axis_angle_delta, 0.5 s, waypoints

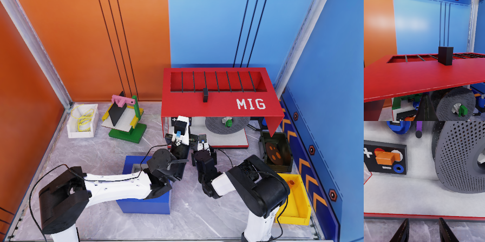R 396 -159 89, 95 -3 -30, 0 -99 12, 40. L 330 -83 346, 93 -25 26, -26 -97 -1, 0. Camera -127 -58 873, 65 -1 -76, -1 -100 0

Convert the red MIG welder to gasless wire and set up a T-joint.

right position: 5.0 5.0 2.0; rotation: 0.50 -0.86 0.10 8.5; gripper: 4.0
left rotation: -0.92 -0.11 0.38 0.9
